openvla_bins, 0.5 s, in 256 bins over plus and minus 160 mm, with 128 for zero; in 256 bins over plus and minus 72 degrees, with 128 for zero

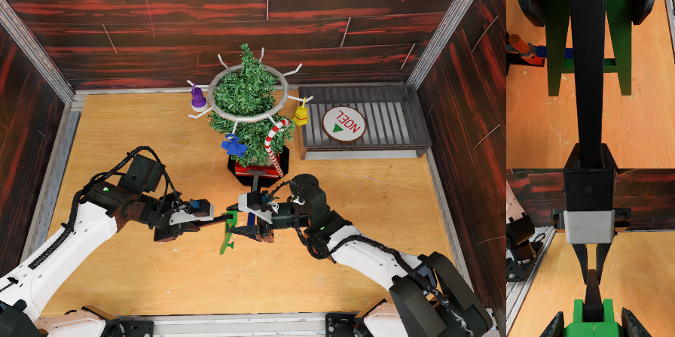R -47 114 759, -98 10 18, -1 -89 45, 46. L -134 133 795, 62 35 70, 1 89 -45, 12. Camera 924, -2 -46 -89

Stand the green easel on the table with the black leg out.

128 128 128 128 128 128 1 128 128 128 128 128 128 101
